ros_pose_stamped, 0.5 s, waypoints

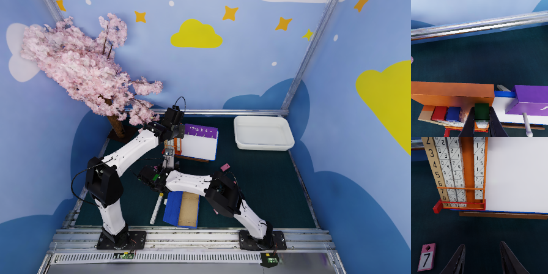R 321 102 121, 86 -13 -49, -15 -99 -1, 39. L 466 85 218, 72 -8 -69, -15 -99 -3, 16. Camera -135 -51 894, 63 -1 -78, 0 -100 1
right_pose: {position: {x: 0.3208, y: 0.1022, z: 0.1213}, orientation: {x: 0.860, y: -0.068, z: 0.504, w: 0.037}}
right_gripper: {position: 0.0391}
left_pose: {position: {x: 0.4663, y: 0.0848, z: 0.2177}, orientation: {x: 0.916, y: -0.074, z: 0.394, w: 0.014}}
left_gripper: {position: 0.0157}

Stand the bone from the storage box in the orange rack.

right_gripper: {position: 0.0402}
left_pose: {position: {x: 0.4588, y: 0.0846, z: 0.2149}, orientation: {x: 0.917, y: -0.071, z: 0.391, w: 0.023}}
left_gripper: {position: 0.0000}
